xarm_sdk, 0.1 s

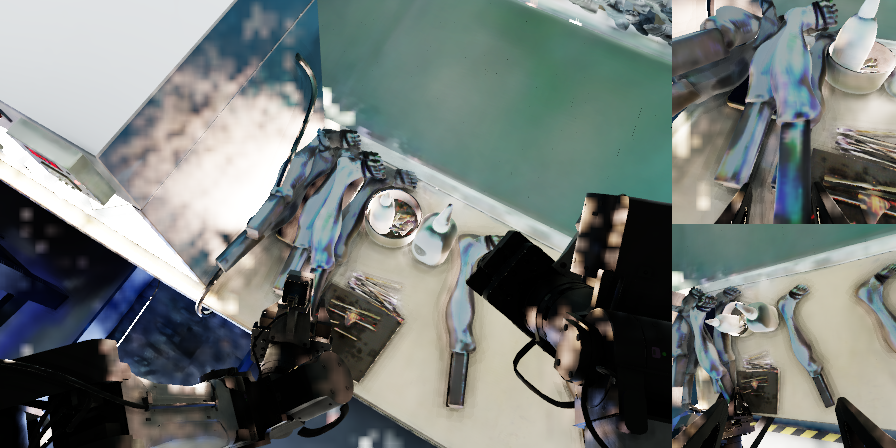R 386 -80 227, 41 26 -88, -9 -94 -32, 80. L 300 138 30, 81 29 -51, 32 -95 -2, 45. Camera 150 0 756, 35 20 -91, 50 -87 0
right.set_servo_cartesian([386.1, -80.3, 227.0, -159.9, -21.2, -13.3])
right.set_gripper_position(721)
left.set_servo_cartesian([299.5, 138.0, 30.3, -177.4, -59.6, 16.5])
left.set_gripper_position(408)

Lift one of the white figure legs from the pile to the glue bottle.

right.set_servo_cartesian([386.1, -80.3, 227.0, -160.0, -21.2, -13.2])
right.set_gripper_position(717)
left.set_servo_cartesian([303.0, 130.6, 32.5, -179.0, -59.1, 15.9])
left.set_gripper_position(361)
